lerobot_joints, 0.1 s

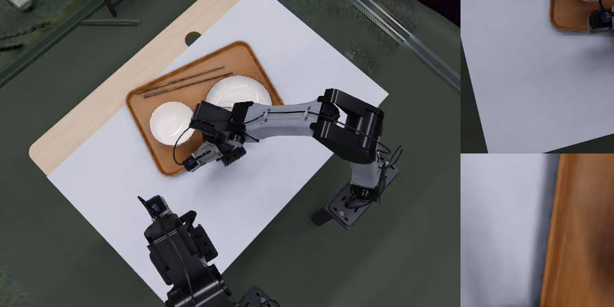R joints 27 109 65 -32 -7 -52, 332 -40 20, 15 22 -96, 98 -19 11, 7. L joints -15 61 81 -81 0 0, 212 174 292, 46 -13 -88, -26 -97 1, 28. Camera 92 154 1175, 18 -18 -97, -72 -70 0
{"right_j1.pos": 26.7, "right_j2.pos": 109.4, "right_j3.pos": 65.2, "right_j4.pos": -32.2, "right_j5.pos": -7.3, "right_j6.pos": -52.2, "right_grip.pos": 8, "left_j1.pos": -14.9, "left_j2.pos": 61.2, "left_j3.pos": 81.2, "left_j4.pos": -81.2, "left_j5.pos": 0.3, "left_j6.pos": 0.0, "left_grip.pos": 30}

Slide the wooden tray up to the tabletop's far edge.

{"right_j1.pos": 24.8, "right_j2.pos": 108.8, "right_j3.pos": 65.7, "right_j4.pos": -35.1, "right_j5.pos": -9.2, "right_j6.pos": -61.5, "right_grip.pos": 0, "left_j1.pos": -14.9, "left_j2.pos": 61.2, "left_j3.pos": 81.2, "left_j4.pos": -81.2, "left_j5.pos": 0.3, "left_j6.pos": 0.0, "left_grip.pos": 31}
